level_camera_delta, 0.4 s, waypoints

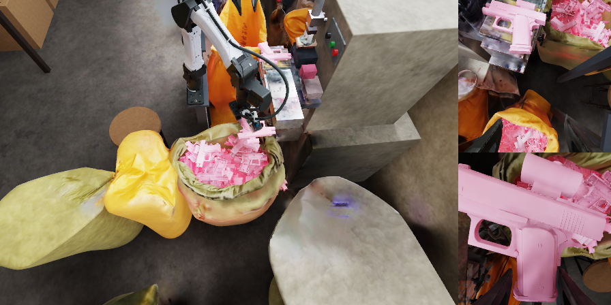R 60 799 554, 8 100 -2, -92 7 -40, 47. L 79 698 1062, 19 81 -56, -93 -3 -36, 64. Camera 811, 0 89 45, 100 0 0

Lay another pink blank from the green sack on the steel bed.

R546465513494508500472 L498491496498500498501
